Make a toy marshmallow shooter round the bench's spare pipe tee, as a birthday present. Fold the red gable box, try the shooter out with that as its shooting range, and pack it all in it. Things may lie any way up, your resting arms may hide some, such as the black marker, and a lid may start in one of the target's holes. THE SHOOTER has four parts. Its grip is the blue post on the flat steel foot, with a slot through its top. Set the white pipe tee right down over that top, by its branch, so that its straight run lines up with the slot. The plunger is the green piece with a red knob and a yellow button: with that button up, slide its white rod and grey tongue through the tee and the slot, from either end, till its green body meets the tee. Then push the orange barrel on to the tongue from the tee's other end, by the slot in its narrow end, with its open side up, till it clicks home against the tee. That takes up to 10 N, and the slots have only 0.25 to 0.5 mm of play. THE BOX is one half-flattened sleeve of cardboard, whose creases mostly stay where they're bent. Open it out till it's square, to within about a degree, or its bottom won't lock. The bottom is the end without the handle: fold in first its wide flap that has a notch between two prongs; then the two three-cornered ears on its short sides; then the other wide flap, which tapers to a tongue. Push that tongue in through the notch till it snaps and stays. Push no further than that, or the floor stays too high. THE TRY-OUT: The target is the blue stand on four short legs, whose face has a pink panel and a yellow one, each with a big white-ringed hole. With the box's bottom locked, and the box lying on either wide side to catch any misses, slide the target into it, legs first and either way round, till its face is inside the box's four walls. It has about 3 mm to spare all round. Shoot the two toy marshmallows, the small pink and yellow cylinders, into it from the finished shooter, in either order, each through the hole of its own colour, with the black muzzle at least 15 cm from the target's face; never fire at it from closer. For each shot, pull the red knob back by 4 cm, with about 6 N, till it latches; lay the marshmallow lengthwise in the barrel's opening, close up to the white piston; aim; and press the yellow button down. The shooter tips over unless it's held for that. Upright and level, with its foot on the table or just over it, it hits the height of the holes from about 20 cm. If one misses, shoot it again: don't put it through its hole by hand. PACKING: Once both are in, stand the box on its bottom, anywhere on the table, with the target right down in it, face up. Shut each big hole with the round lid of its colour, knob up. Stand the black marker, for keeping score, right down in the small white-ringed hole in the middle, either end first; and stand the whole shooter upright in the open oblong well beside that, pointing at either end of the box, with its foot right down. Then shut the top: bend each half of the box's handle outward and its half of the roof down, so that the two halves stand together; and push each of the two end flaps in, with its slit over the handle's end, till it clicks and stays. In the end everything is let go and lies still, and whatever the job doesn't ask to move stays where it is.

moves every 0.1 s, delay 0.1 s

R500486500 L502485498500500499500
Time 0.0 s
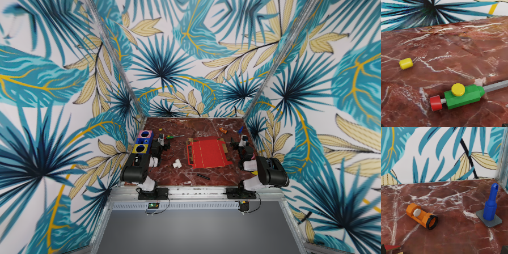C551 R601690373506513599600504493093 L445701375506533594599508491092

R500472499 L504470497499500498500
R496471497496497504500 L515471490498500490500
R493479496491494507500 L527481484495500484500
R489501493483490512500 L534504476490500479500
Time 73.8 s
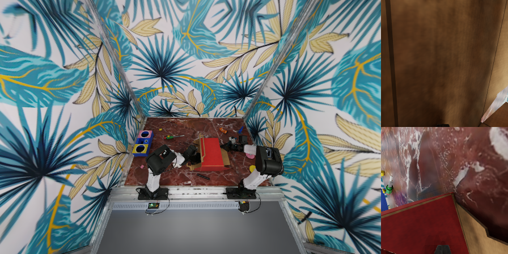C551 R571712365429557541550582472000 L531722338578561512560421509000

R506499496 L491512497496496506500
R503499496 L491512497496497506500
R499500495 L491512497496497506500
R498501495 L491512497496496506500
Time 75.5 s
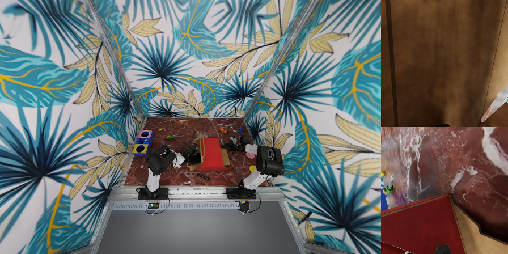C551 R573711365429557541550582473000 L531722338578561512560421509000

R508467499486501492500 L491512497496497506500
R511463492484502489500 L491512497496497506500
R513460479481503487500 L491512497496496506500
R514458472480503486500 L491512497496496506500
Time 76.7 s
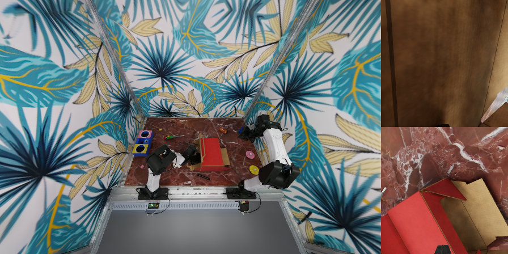C551 R592665359464586536571550451000 L531722338578561512560421509000

R542489477502507475500 L491512497496496506500
R538499474503503475500 L491512497496496506500
R519516471501495481500 L491512497496496506500
R504530471497490488500 L491512497496497506500
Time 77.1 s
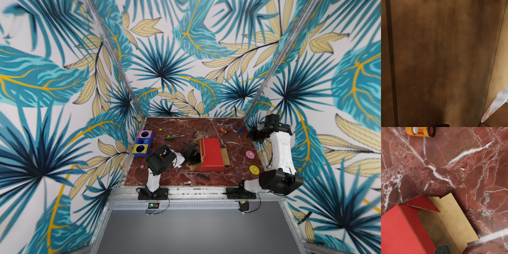C551 R603660354484589542577537449000 L531722338578561512560421509000

R494539474495486493500 L491512497496497506500
R495529484496489495500 L491512497496497506500
R491527484497489497500 L491512497496497506500
R486526483498488498500 L491512497496497506500
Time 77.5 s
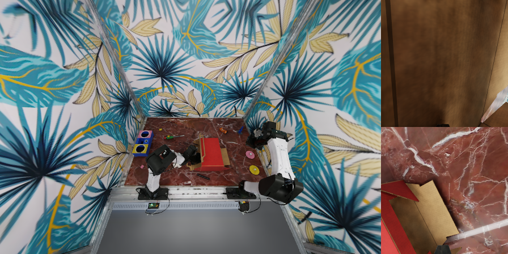C551 R603670346485592535584531456000 L531722338578561512560421509000

R480533476497486500500 L491512497496496506500
R483525481497488501500 L491512497496497506500
R482524481498488502500 L491512497496496506500
R480526480498488503500 L491512497496496506500
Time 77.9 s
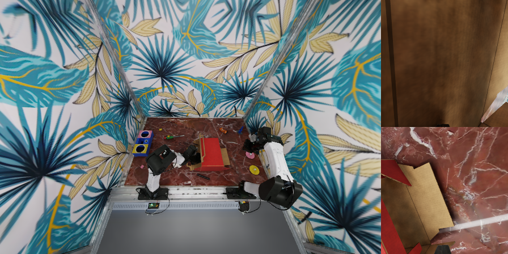C551 R598679341480593530589530465000 L531722338578561512560421509000

R476533473496486504500 L491512497496497506500
R482523478497490503500 L491512497496497506500
R482522479497489504500 L491512497496497506500
R480525477497489505500 L491512497496497506500
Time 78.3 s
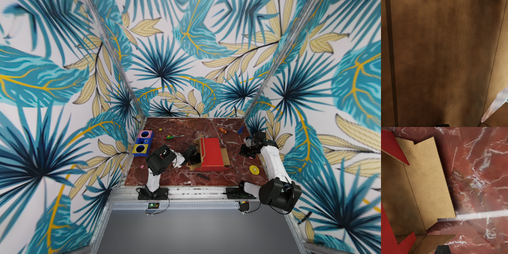C551 R593687335473593524591533474000 L531722338578561512560421509000

R479527473496488505500 L491512497496496506500
R477528469496488506500 L491512497496497506500
R478527469496488506500 L491512497496496506500
R476529466496487507500 L491512497496496506500
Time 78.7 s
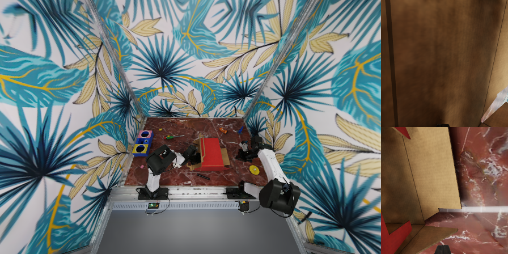C551 R587695329466592518591537483000 L531722338578561512560421509000

R475529464495487507500 L491512497496497506500
R476528463495487508500 L491512497496497506500
R476527462496488508500 L491512497496497506500
R477527461495488509500 L491512497496496506500
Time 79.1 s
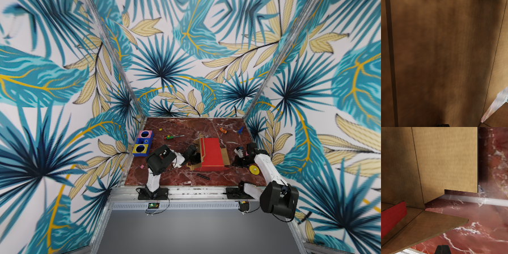C551 R581704319458590509590543493000 L531722338578561512560421509000

R477526460495488509500 L491512497496496506500
R483517480496491507500 L491512497496497506500
R489508500498494504500 L491512497496497506500
R494502517499497502500 L491512497496496506500
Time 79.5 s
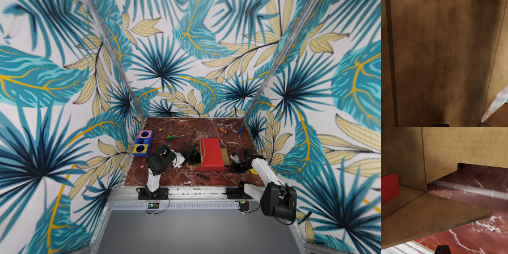C551 R576711312451587501587549500000 L531722338578561512560421509000

R496499524 L491512497496497506500
R493498527 L491512497496497506500
R489497526 L491512497496497506500
R482498523 L491512497496497506500
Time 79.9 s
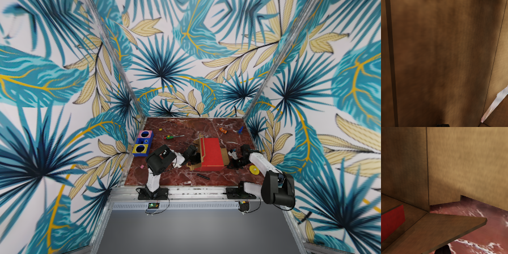C551 R574712319451587499587549504000 L531722338578561512560421509000

R478498520499503501500 L491512497496496506500
R474498515499504501500 L491512497496496506500
R473498511499504501500 L491512497496497506500
R480498506498505501500 L491512497496497506500
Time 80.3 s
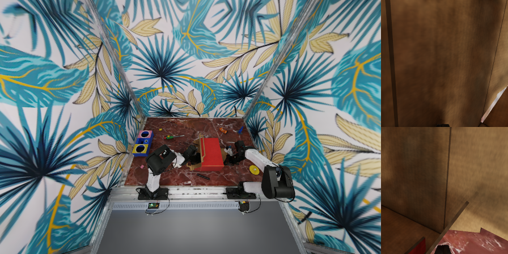C551 R568712326451587499587549506000 L531722338578561512560421509000

R488498503498505501500 L491512497496497506500
R495498501498505501500 L491512497496496506500
R504498500498503501500 L491512497496497506500
R510498499 L491512497496497506500
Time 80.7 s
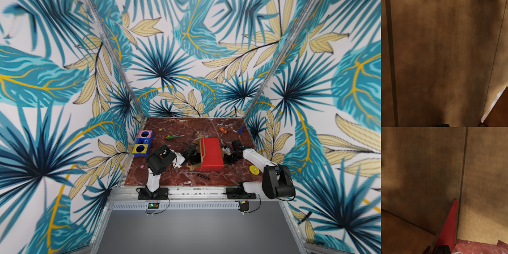C551 R565712327450587499587550503000 L531722338578561512560421509000

R513498498 L491512497496497506500
R509499496 L491512497496497506500
R507500492497499500500 L491512497496496506500
R506500491497498500500 L491512497496497506500
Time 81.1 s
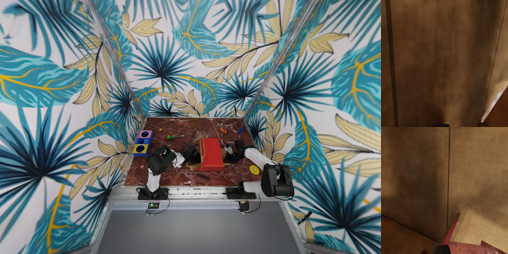C551 R568711329450587503587550502000 L531722338578561512560421509000

R508499491497499500500 L491512497496496506500
R508499491497499500500 L491512497496496506500
R508499491496499500500 L491512497496497506500
R507499491496499500500 L491512497496497506500
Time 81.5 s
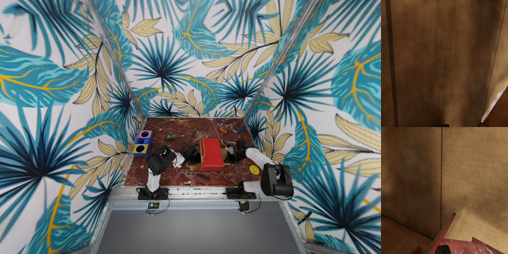C551 R571711329450587503587550503000 L531722338578561512560421509000

R504500491496499500500 L491512497496497506500
R501500490496499500500 L491512497496497506500
R500500490496499501500 L491512497496497506500
R500500490496500501500 L491512497496497506500
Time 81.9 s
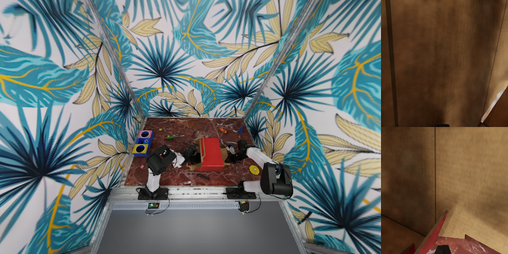C551 R573711329450587503587550503000 L531722338578561512560421509000

R499499491496500501500 L491512497496496506500
R498499491496500500500 L491512497496497506500
R498499490496500500500 L491512497496497506500
R499499491496500500500 L491512497496497506500
R499499491496500500500 L491512497496496506500
R499499491496500500500 L491512497496497506500
R499499491496500500500 L491512497496497506500
R499499491496500500500 L491512497496497506500
R499499491496500500500 L491512497496496506500
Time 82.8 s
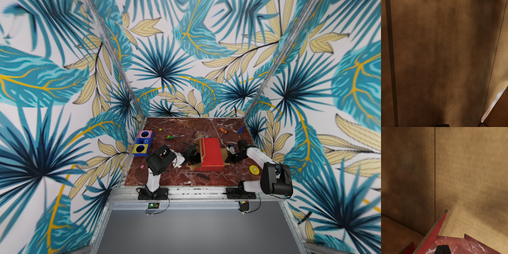C551 R573711329450587502587550503000 L531722338578561512560421509000

R499499493497500500500 L491512497496497506500
R500499495 L491512497496497506500
R500500497 L491512497496496506500
L491512497496497506500
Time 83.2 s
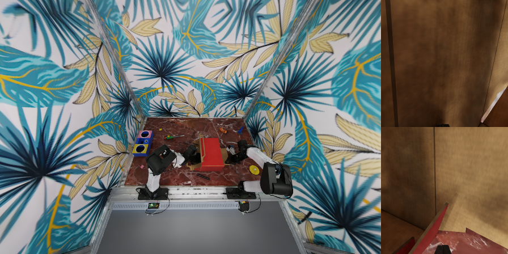C551 R573711327450586500586550502000 L531722338578561512560421509000

L491512497496497506500
L491512497496497506500
R500480509502500500500 L491512497496496506500
R500461520505500500500 L491512497496497506500
R500443525507500500500 L491512497496497506500
R498437521507500499500 L491512497496497506500
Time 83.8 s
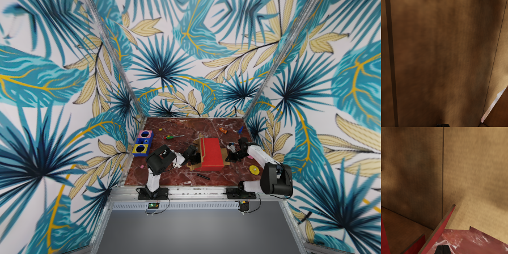C551 R573704332450587503587550504000 L531722338578561512560421509000

R494436504504501500500 L491512497496496506500
R490436493501501500500 L491512497496497506500
R484443475 L491512497496497506500
R478449462497502501500 L491512497496497506500
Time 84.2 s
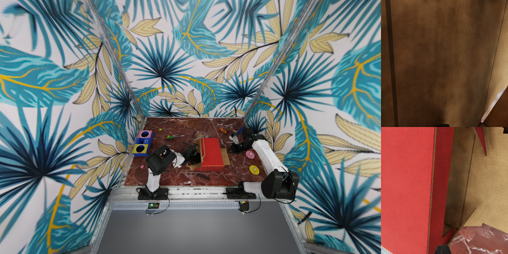C551 R571683338450586512587549511000 L531722338578561512560421509000

R478476453493503501500 L491512497496497506500
R481497452490505500500 L491512497496497506500
R484514456489506500500 L491512497496497506500
R488528461488506499500 L491512497496497506500
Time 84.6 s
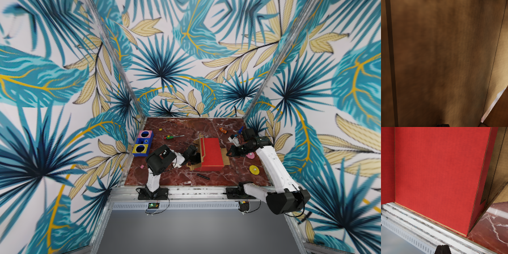C551 R563672324448585509585551512000 L531722338578561512560421509000

R492534467490507498500 L491512497496497506500
R494533475493507498500 L491512497496497506500
R496533484496506498500 L491512497496497506500
R498530491498506498500 L491512497496496506500
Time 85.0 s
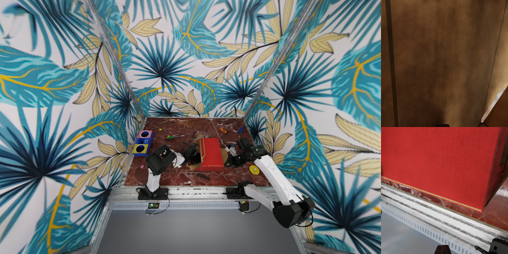C551 R559681311448585500585552505000 L531722338578561512560421509000

R499528496499505498500 L491512497496497506500
R499522500500504498500 L491512497496497506500
R500519503501504498500 L491512497496497506500
R501518504502503498500 L491512497496497506500
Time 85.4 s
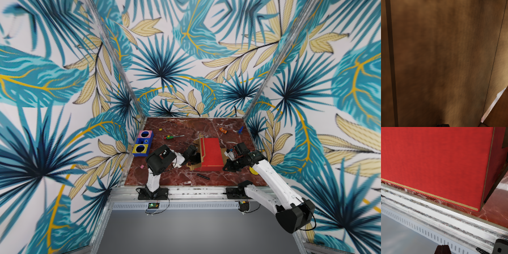C551 R558688307448585498585552501000 L531722338578561512560421509000

R501517503502503498500 L491512497496497506500
R501516503502503498500 L491512497496497506500
R501515503502502498500 L491512497496497506500
R502515503501502498500 L491512497496497506500
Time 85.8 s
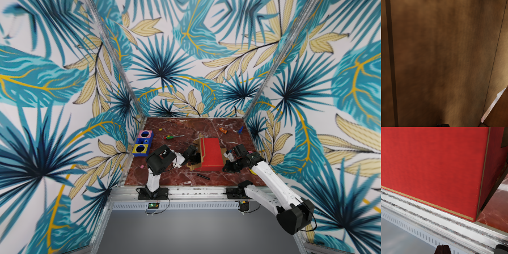C551 R558692307448585498585552501000 L531722338578561512560421509000

R502515503501502498500 L491512497496497506500
R502513503501502498500 L491512497496497506500
R502511503502502498500 L491512497496497506500
R502508504502502498500 L491512497496497506500
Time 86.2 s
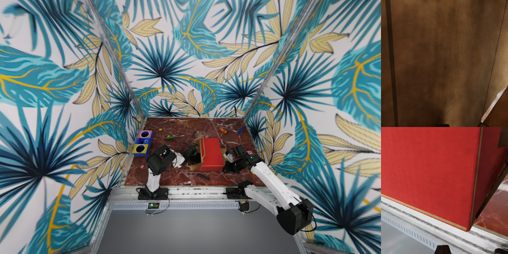C551 R558694306448585498585552500000 L531722338578561512560421509000

R502507503502502498500 L491512497496497506500
R502507503501502497500 L491512497496497506500
R502507503501502497500 L491512497496497506500
R503507503501502497500 L491512497496497506500
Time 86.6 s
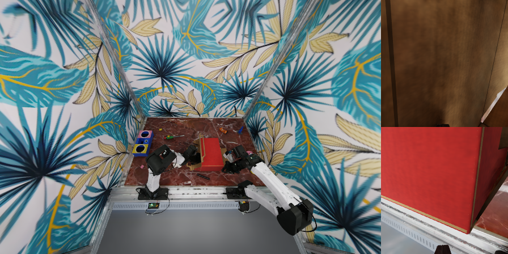C551 R558695306448585499585552501000 L531722338578561512560421509000

R503507503501502498500 L491512497496497506500
R503507503501502498500 L491512497496497506500
R503507503501502498500 L491512497496497506500
R503507503501502498500 L491512497496497506500
R503507503501502498500 L491512497496497506500
R503507503501502498500 L491512497496497506500
R503507503501502498500 L491512497496497506500
R503506503501502498500 L491512497496497506500
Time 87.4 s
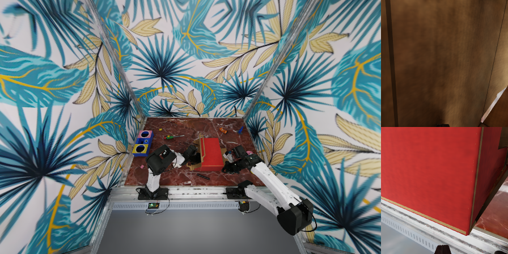C551 R558695306448586499586552501000 L531722338578561512560421509000

R502503503 L491512497496497506500
R501501502 L491512497496497506500
L491512497496497506500
L491512497496497506500
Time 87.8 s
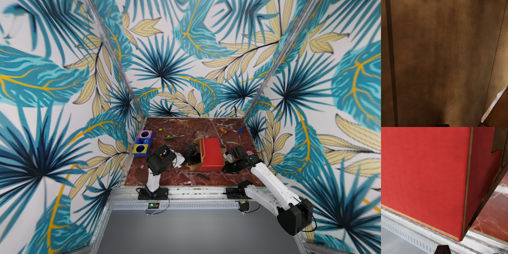C551 R558696307449586500586551501000 L531722338578561512560421509000

L491512497496497506500
R500501503 L491512497496497506500
R500501505 L491512497496497506500
R500500506 L491512497496497506500
R500499507 L491512497496497506500
R500499508 L491512497496497506500
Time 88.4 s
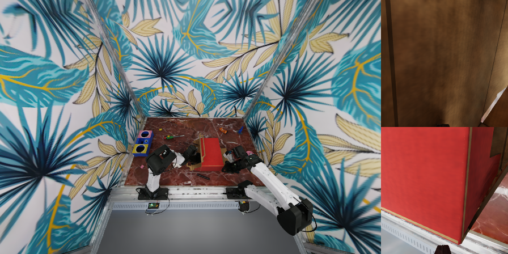C551 R558696308449586501586551500000 L531722338578561512560421509000

R499498509 L491512497496497506500
R499496510 L491512497496497506500
R498495511 L491512497496497506500
R498494510503498501500 L491512497496497506500
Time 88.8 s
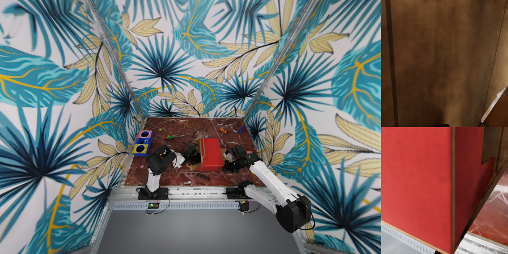C551 R559698309450587499587550498000 L531722338578561512560421509000

R497493508503498501500 L491512497496497506500
R497492507503498501500 L491512497496497506500
R498492506503498501500 L491512497496497506500
R498492506503499501500 L491512497496497506500
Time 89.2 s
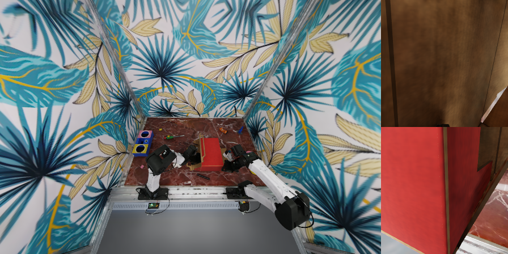C551 R559698310451587498587549497000 L531722338578561512560421509000

R498492506503498501500 L491512497496497506500
R498492506503498501500 L491512497496497506500
R498493506503498501500 L491512497496497506500
R498493505503498501500 L491512497496497506500
R498493505503498501500 L491512497496497506500
R498493505503498501500 L491512497496497506500
R498493505503498501500 L491512497496497506500
R498493505503498501500 L491512497496497506500
R498494504 L491512497496497506500
R499496502 L491512497496497506500
R499498501 L491512497496497506500
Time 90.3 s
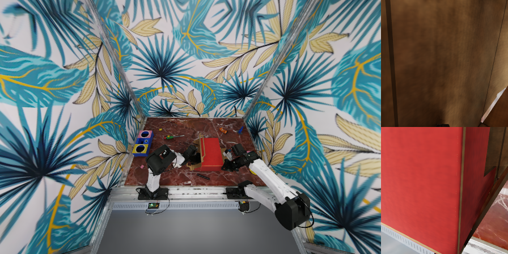C551 R558697311450587500587550499000 L531722338578561512560421509000

L491512497496497506500
L491512497496497506500
L491512497496497506500
L491512497496497506500
R500499502 L491512497496497506500
R500499503 L491512497496497506500
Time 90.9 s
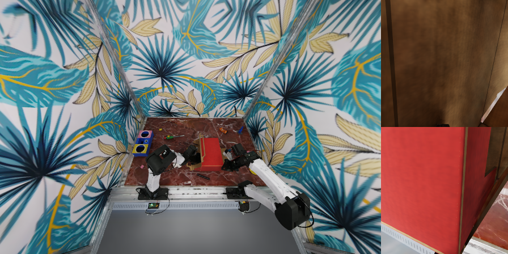C551 R558696311450587500587550500000 L531722338578561512560421509000

R499500503 L491512497496497506500
R499500503 L491512497496497506500
R499500503 L491512497496497506500
R499500503 L491512497496497506500
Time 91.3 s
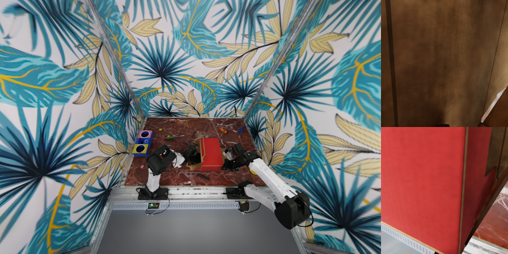C551 R558696311450587499587550500000 L531722338578561512560421509000

R499500503 L491512497496497506500
R499500503 L491512497496497506500
R499499502 L491512497496497506500
R499499502 L491512497496497506500
R499499502 L491512497496497506500
R499499502 L491512497496497506500
R499499502 L491512497496497506500
R499499502 L491512497496497506500
R499499502 L491512497496497506500
R499499503 L491512497496497506500
R500499503 L491512497496497506500
R500500502 L491512497496497506500
L491512497496497506500
L491512497496497506500
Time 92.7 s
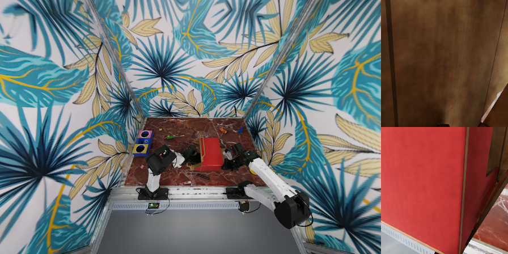C551 R558696312450587500587550500000 L531722338578561512560421509000

L491512497496497506500
L491512497496497506500
L491512497496497506500
L491512497496497506500
L491512497496497506500
L491512497496497506500
L491512497496497506500
L491512497496497506500
L491512497496497506500
L491512497496497506500
R504498492 L491512497496497506500
R509496484 L491512497496497506500
R519491484 L491512497496497506500
R528489482497500499500 L491512497496497506500
R526478493498498499500 L491512497496497506500
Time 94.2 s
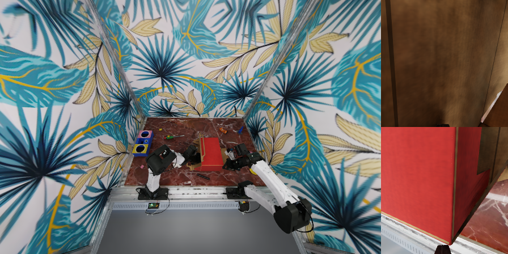C551 R562694312450586507586551500000 L531722338578561512560421509000

R518464503501496500500 L491512497496497506500
R507453514506494501500 L491512497496497506500
R501449521508495502500 L491512497496497506500
R498449526509497503500 L491512497496497506500
